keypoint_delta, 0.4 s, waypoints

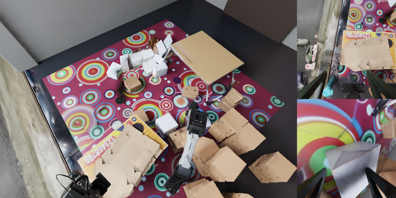R 401 1201 518, 50 85 18, 86 -51 3, 92. L -243 753 11, -36 88 31, 68 2 73, 92. Camera 1260, 0 86 51, 100 0 0

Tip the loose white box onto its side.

R498514496494502493497506500 L500500500
